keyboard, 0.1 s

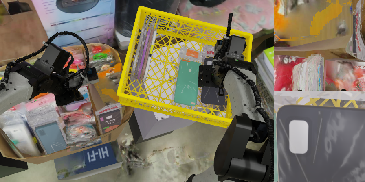R 330 876 327, 15 96 25, 99 -14 -9, 77. L -117 887 275, 45 89 9, 30 -6 -95, 39. Camera 928, 8 95 30, 100 -8 0

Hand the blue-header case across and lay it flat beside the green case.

R> x11
